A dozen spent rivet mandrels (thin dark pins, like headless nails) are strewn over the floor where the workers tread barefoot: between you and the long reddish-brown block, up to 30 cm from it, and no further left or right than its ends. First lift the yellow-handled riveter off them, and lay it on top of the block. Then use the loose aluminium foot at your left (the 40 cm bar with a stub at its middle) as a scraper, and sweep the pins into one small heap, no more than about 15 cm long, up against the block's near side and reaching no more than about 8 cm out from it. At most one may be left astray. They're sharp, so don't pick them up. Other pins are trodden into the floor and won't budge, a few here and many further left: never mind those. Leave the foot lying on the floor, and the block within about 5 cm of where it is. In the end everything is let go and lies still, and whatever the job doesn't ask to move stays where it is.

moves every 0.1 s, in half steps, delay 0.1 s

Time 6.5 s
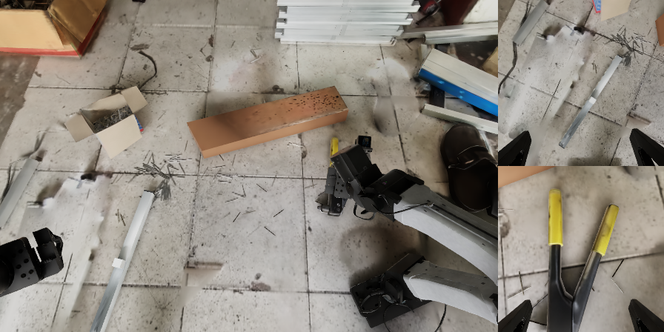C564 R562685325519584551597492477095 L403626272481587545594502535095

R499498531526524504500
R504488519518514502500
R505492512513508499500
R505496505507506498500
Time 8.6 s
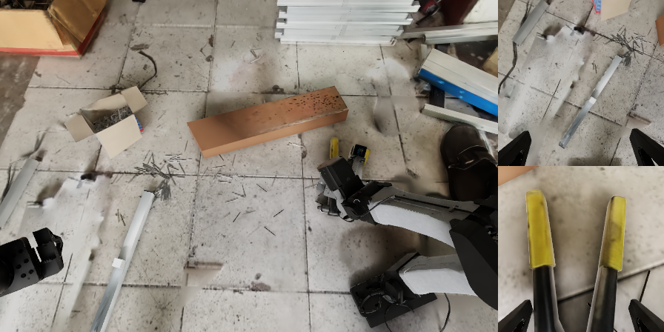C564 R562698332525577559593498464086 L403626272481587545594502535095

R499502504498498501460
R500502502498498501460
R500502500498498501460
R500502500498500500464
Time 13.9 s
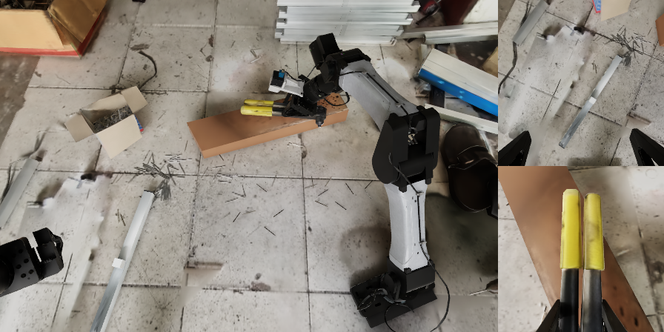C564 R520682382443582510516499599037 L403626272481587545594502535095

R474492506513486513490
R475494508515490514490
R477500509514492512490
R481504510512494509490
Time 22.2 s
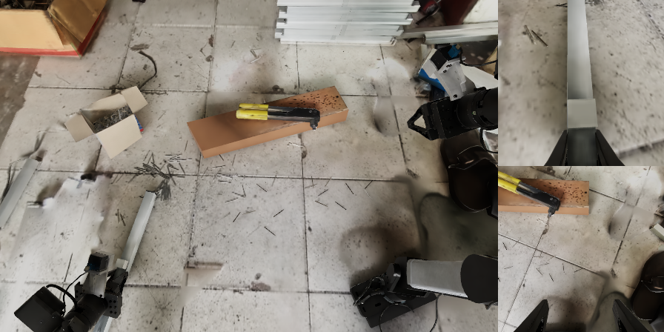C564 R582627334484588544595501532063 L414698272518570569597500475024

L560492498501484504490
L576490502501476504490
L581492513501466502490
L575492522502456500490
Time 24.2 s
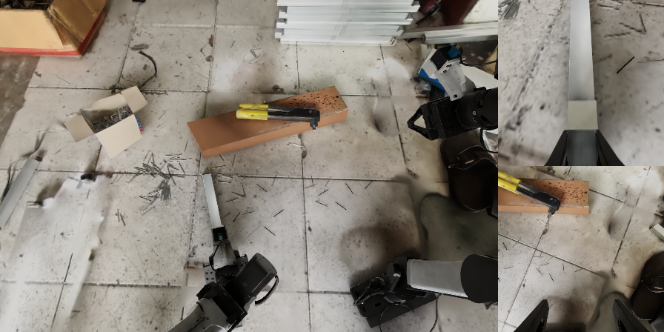C564 R582627334484588544595501532063 L477698286478571567597509523024

L581520513494500492490
L586520517493500494490
L586522517493502494490
L587522515493502494490
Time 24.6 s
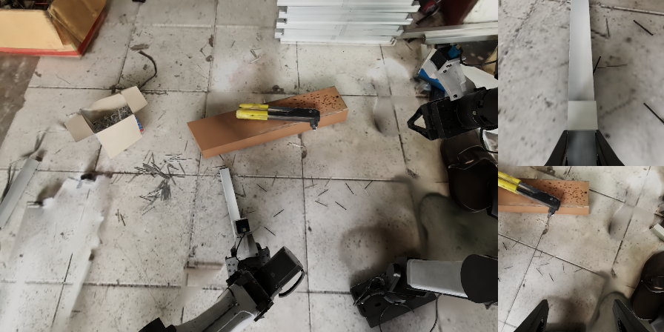C564 R582627334484588544595501532063 L490698290479571567597508522024

L585524512493504496490
L584526512493504496490
L585526514494504499490
L583526514494504499490
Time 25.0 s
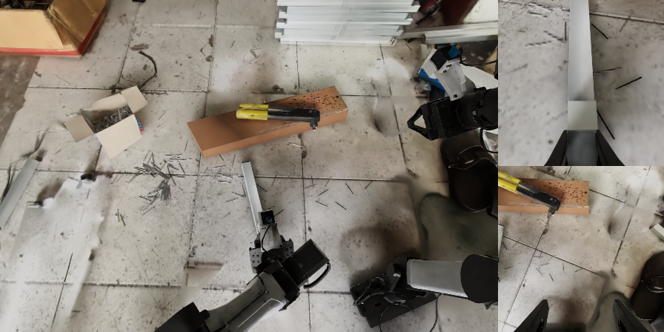C564 R582627334484588544595501532063 L504698294482572567598507519024

L583526516494504499490
L581528513494504499490
L581528515494506501490
L583528514494508501490
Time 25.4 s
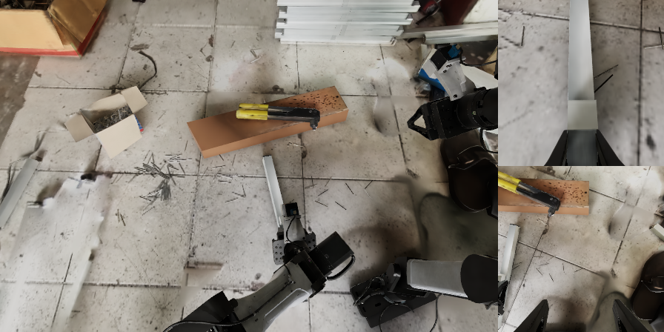C564 R582627334484588544595501532063 L518698298485572567599506516024

L583530516495514503490
L585530514495516503490
L585530514495522505490
L589532515495526505490
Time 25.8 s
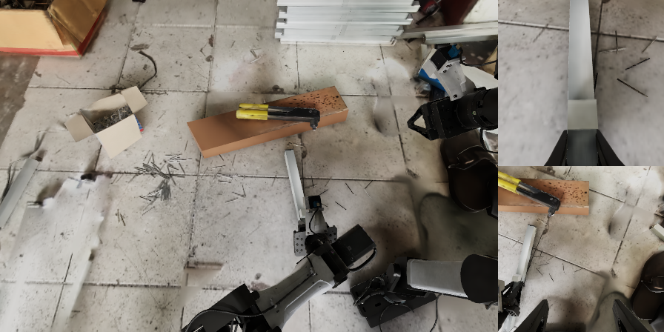C564 R582627334484588544595501532063 L532698303490573568599504510024

L591532516495530505490
L591532516495534505490
L593534516497536505490
L591534516496536507490
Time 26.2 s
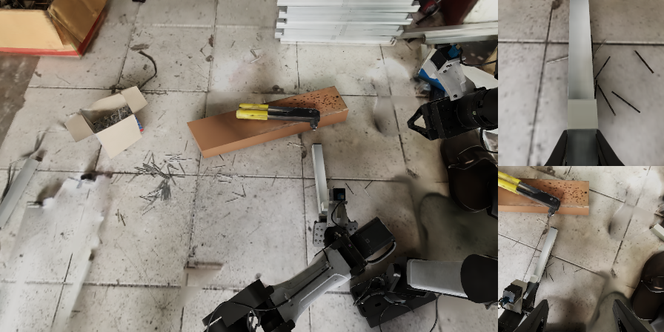C564 R582627334484588544595501532063 L546698307499573569600504497024

L581536513497532505490
L566536508496526507490
L535516498499518504490
L518494494500510498490
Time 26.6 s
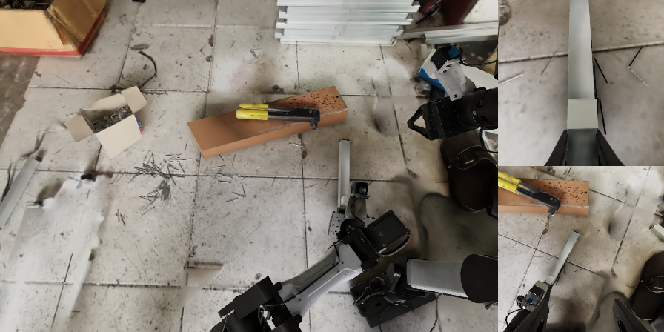C564 R582627334484588544595501532063 L558698310509573568598504482024

L493454480501508496490
L478416470501506496490
L472386452501524496490
L482364446504542493490
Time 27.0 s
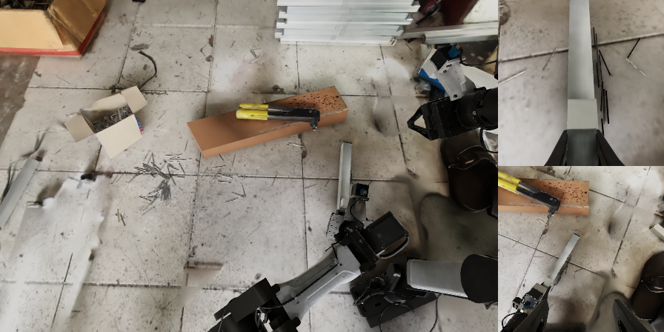C564 R582627334484588544595501532063 L555696307510575566597507478024

L496382448507558487490
L519402457509568480490
L531438464510574478490
L534464463509580480490
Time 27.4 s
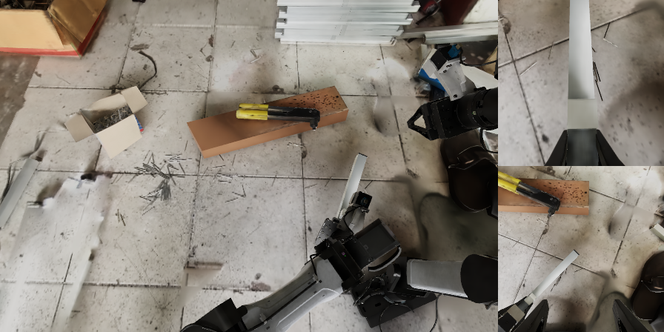C564 R582627334484588544595501532063 L550685295525578557587507452024

L532472469509580480490
L532464469510580478490
L532466469510580474490
L528474468509580473490
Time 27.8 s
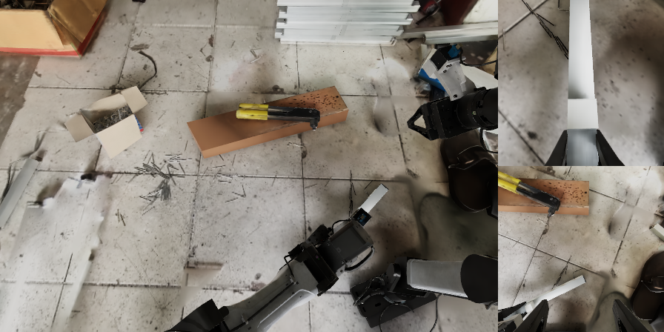C564 R582627334484588544595501532063 L548691288543581539564503423024

L519488474506572475490
L515500479504564476490
L516492483505544479490
L520486486504530483490
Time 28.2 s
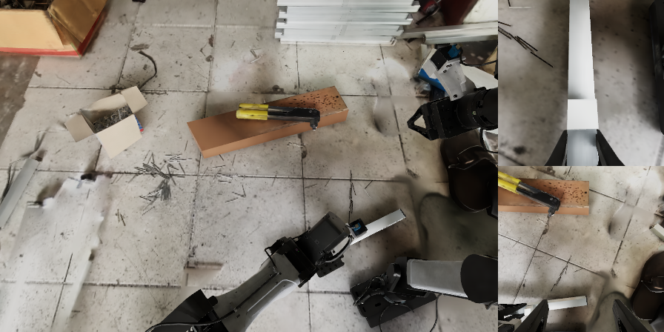C564 R582627334484588544595501532063 L546694284557579521538497407024

L523480491506516485490
L523478497506510485490
L520478501505506487490
L519478505505504487490
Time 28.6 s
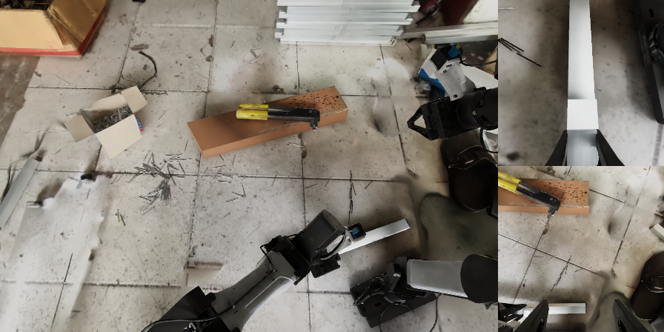C564 R582627334484588544595501532063 L546695283560578516530496405024

L519476507505502487490
L517480506505502489490
L511484505504500493490
L505490503
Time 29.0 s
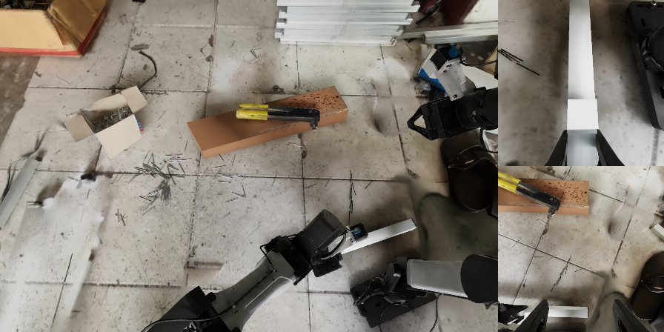C564 R582627334484588544595501532063 L548693283564575516528496404024

L501494502
L500494500
L498496500
L498496500
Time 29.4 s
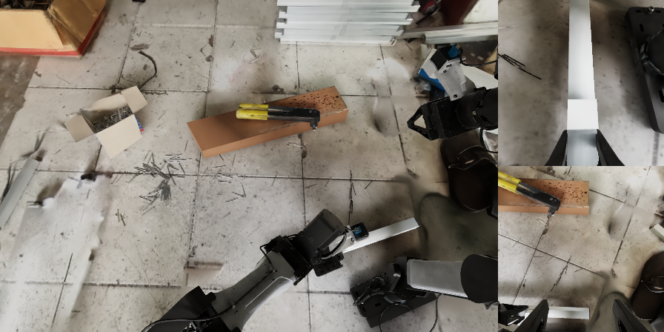C564 R582627334484588544595501532063 L549692283565574517528497404024

L498496500
L500496500
L500494500
L500496502
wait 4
L500510502
L500520502
L500528502
L499538504499498504490
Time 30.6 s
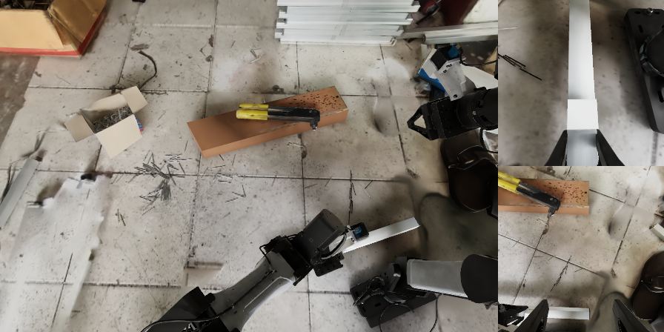C564 R582627334484588544595501532063 L549692283565574517528497404024

L501546504
L501554504
L500564508
L496574507496498507490
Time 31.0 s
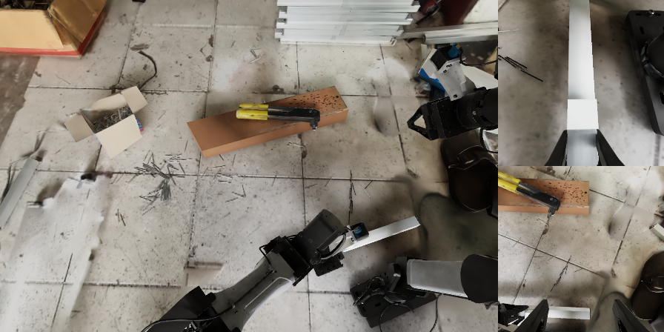C564 R582627334484588544595501532063 L550693284566573518528498404024

L491570520496496507490
L486562534496494507490
L482552547497494505490
L481544561499492504490
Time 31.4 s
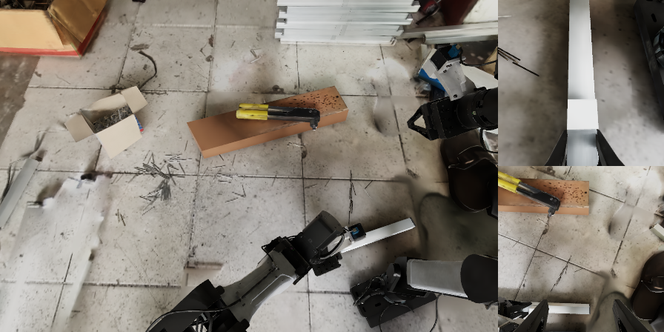C564 R582627334484588544595501532063 L549698285564575517529497404024

L479540571499492504490
L479540571499494504490
L477542571497494505490
L477544571497496505490
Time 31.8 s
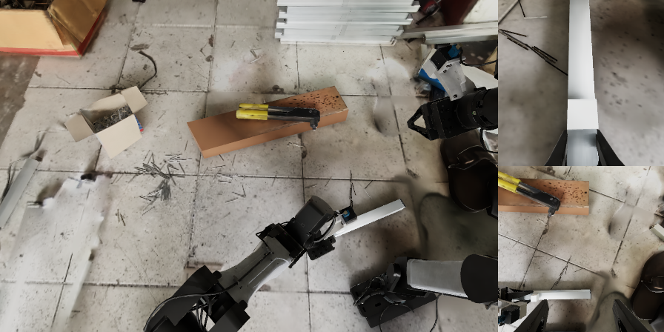C564 R582627334484588544595501532063 L547698296564574522535498406024

L474544572495496505490
L474544572495498505490
L472544572494498507490
L471544571494498507490
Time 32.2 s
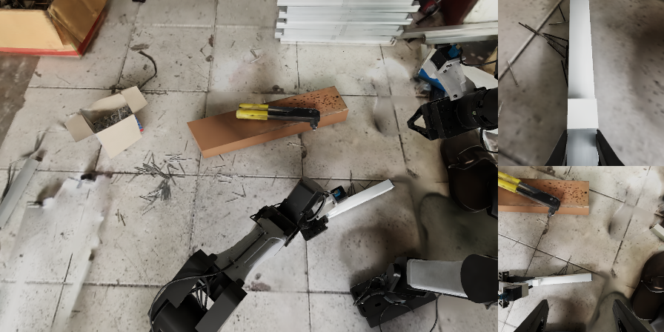C564 R582627334484588544595501532063 L544698308563573526540498408024

L469544569492496506490
L467544568492496506490
L464546565490496506490
L462546565490496506490
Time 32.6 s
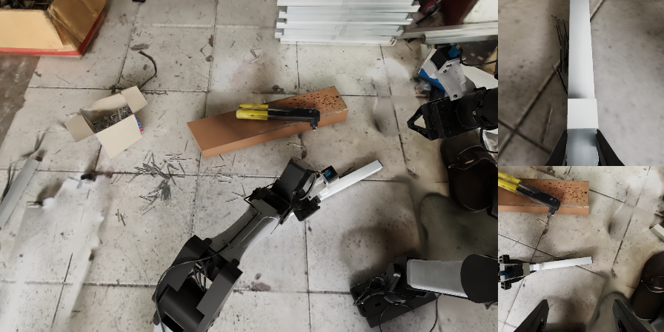C564 R582627334484588544595501532063 L540698321562573529544499410024

L458546562490494506490
L456548561490494506490
L454548561491494504490
L452548561491494504490
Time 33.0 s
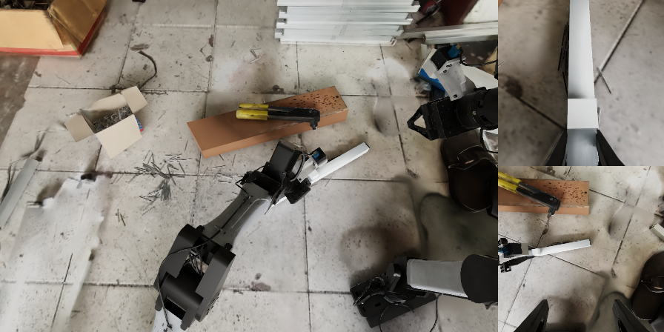C564 R582627334484588544595501532063 L534698333560573533549499413024

L451548558491492504490
L449550558490492506490
L455550551490494506490
L458548547491494504490
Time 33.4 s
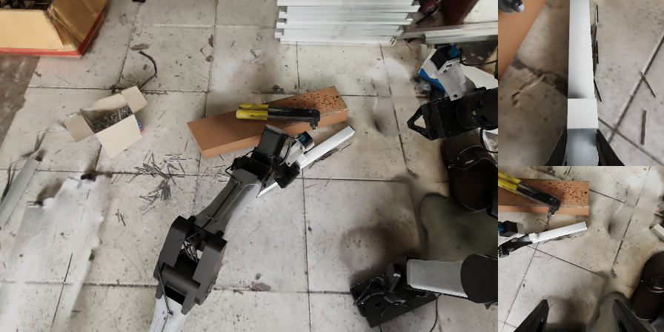C564 R582627334484588544595501532063 L527697344558573537555499417024

L460548529491494504490
L459548515489494503490
L455548489488488505490
L445546472490482506490
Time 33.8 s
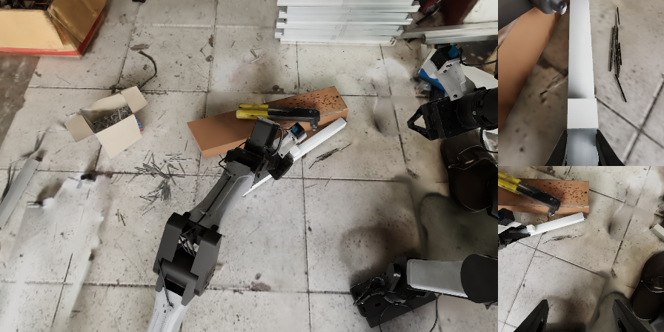C564 R582627334484588544595501532063 L524698349557573538557498418024

L436538460493476504490
L431534455490472506490
L436532460492472506490
L441530463493472504490
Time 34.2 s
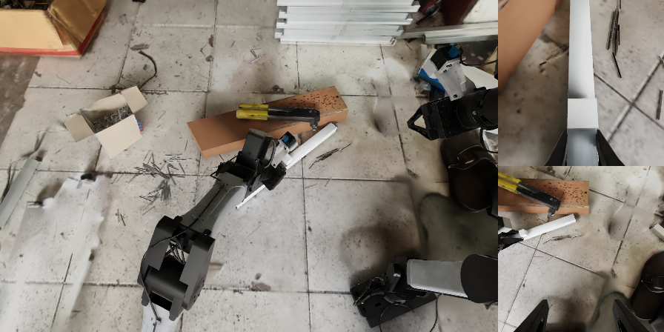C564 R582627334484588544595501532063 L517698342554573541563497422024

L465518465499484504490
L488508464501496502490
L510498465506506501490
L523488466510512500490
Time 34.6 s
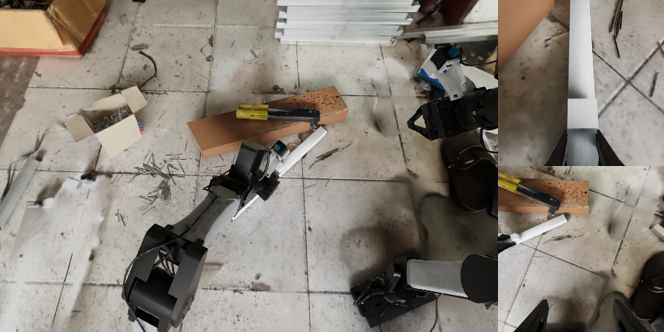C564 R582627334484588544595501532063 L512698336551573545568497427024

L523488475508512500490
L517488490508508500490
L505490503509504498490
L501494506506502499490
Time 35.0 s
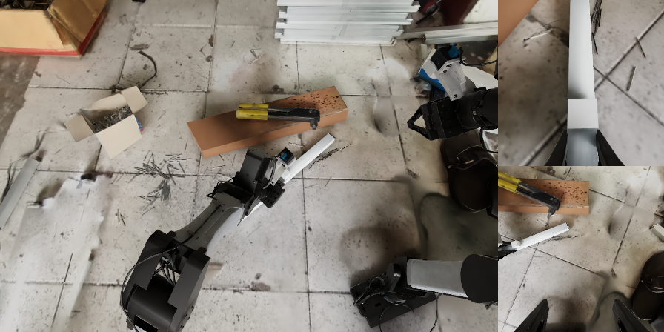C564 R582627334484588544595501532063 L516698331553573543565498424024

L499494506506502499490
L500494508506502499490
L501494506
L499496506
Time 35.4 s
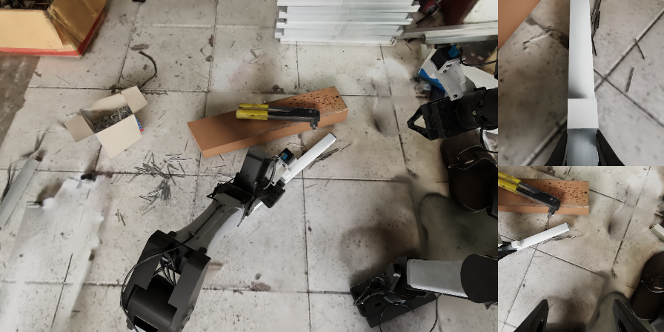C564 R582627334484588544595501532063 L516697332553572544564499423024

L497498503
hold
hold
hold
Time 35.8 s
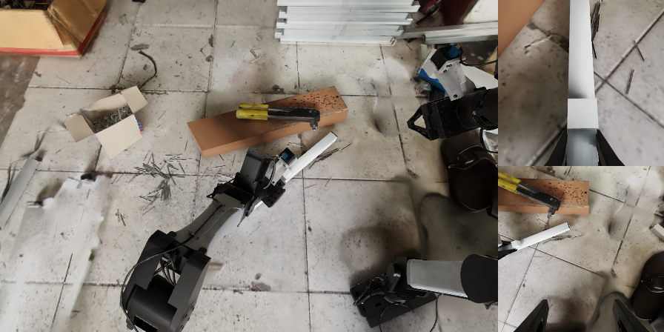C564 R582627334484588544595501532063 L516697332554571545564500423024

hold
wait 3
L503480497498502501490
L505460495
L531452481497512503490
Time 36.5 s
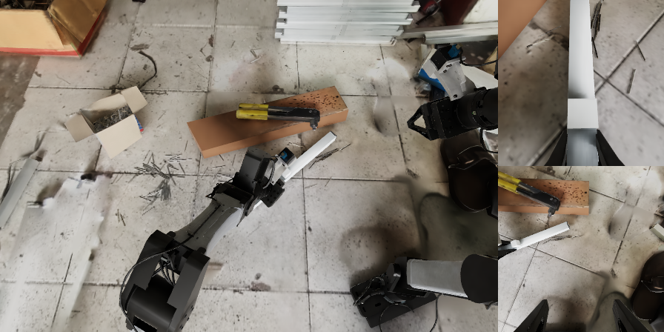C564 R582627334484588544595501532063 L516696332553572545564500423024

L560448471497524503490
L583464464495532503490
L599486448491538502490
L588522451486532505490
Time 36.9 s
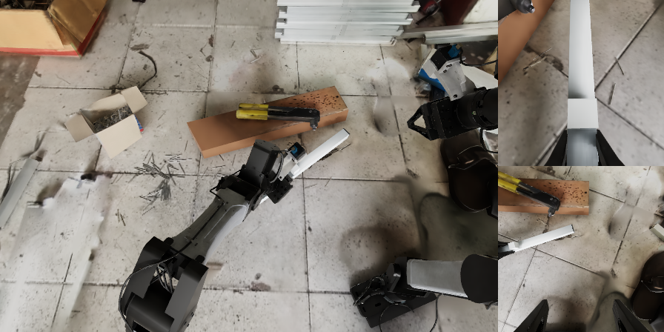C564 R582627334484588544595501532063 L523687331557571542557502418024

L571558460480526507490
L539576474477516511490
L518580478479510511490
L503564480481504510490
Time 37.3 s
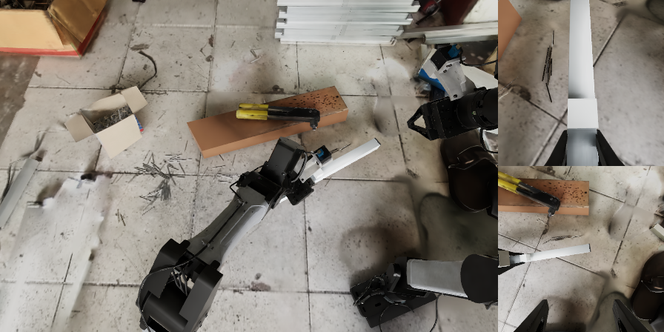C564 R582627334484588544595501532063 L534685326562571533546501411024

L503546486488504507490
L505540489488504505490
L506540491491504504490
L504538493491502504490
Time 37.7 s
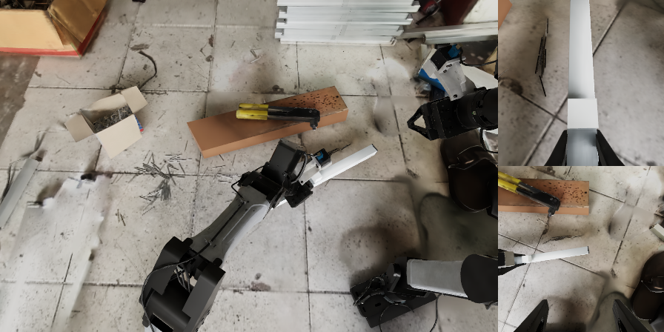C564 R582627334484588544595501532063 L534688325561574530546499411024

L502530492493502502490
L501514496
hold
L503492503
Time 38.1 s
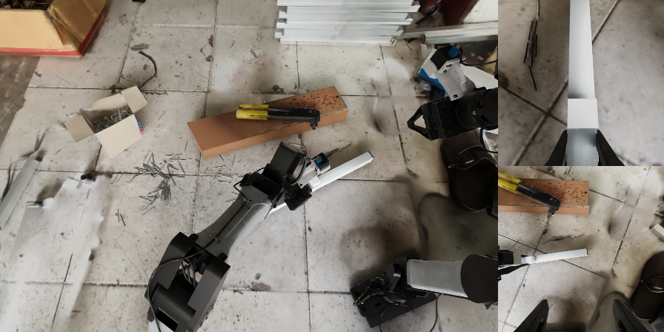C564 R582627334484588544595501532063 L534693324559576527545496411024

L501494502
L501496502
hold
L502496500
L502496500
hold
L500496502
hold
L500506502
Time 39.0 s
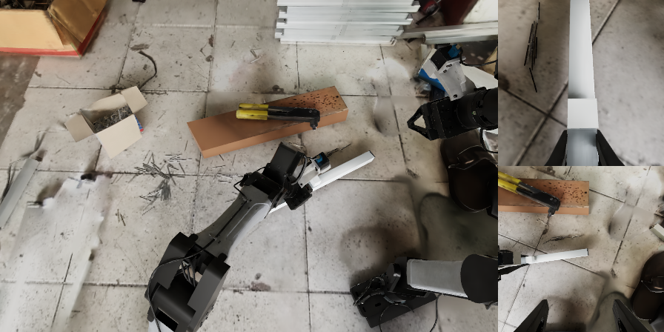C564 R582627334484588544595501532063 L534693324560576527545496411024

L500516500500500502490
L498528500
L499538498
L497548497497498505490
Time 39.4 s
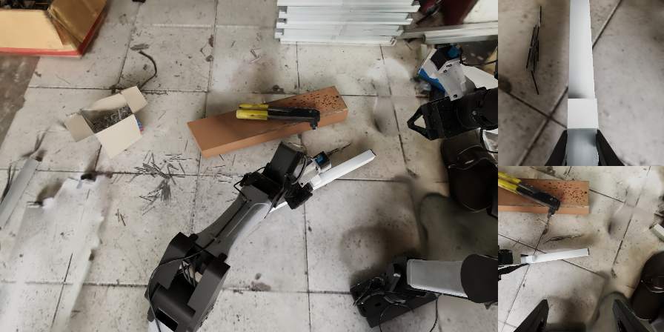C564 R582627334484588544595501532063 L535692325561575528545497411024

L495558495494498507490
L491562494494498507490
L491562496494498507490
L486556507494496507490
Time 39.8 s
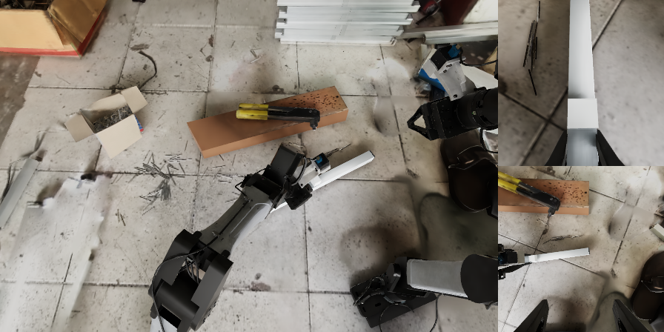C564 R582627334484588544595501532063 L535696326560575528545497411024

L481548518496494507490
L477542527494494507490
L471542534494492509490
L463540541492490508490
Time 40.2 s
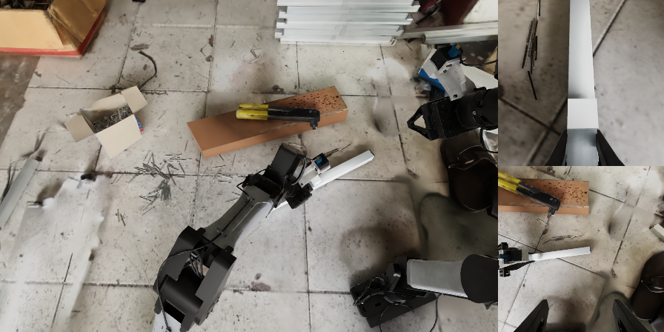C564 R582627334484588544595501532063 L536698328561574529545498411024

L457540541491488510490
L458542539491488510490
L456542537489490510490
L456542537489490510490
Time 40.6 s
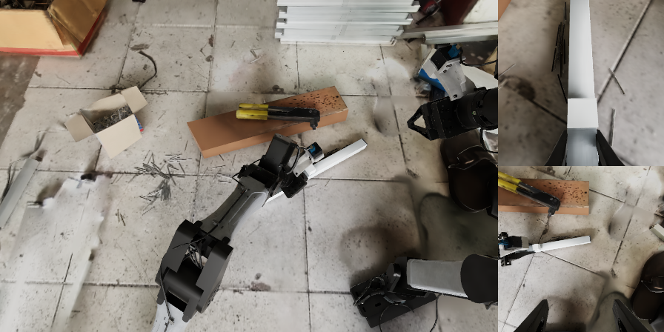C564 R582627334484588544595501532063 L533698336561573531548498412024

L452542536489490510490
L451542533489488512490
L449542531487490511490
L450542529487490511490
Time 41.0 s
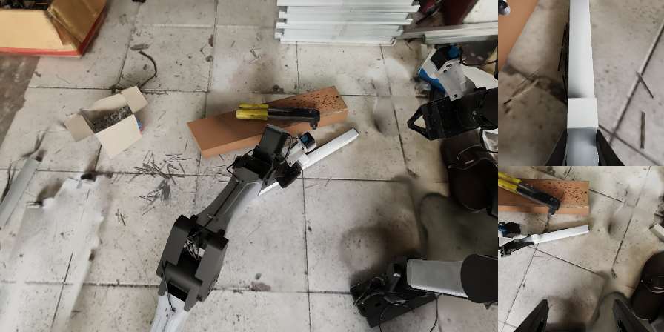C564 R582627334484588544595501532063 L529698344560573534551498414024

L450542529487490511490
L451540523487490509490
L452538519487490509490
L448538496487486509490
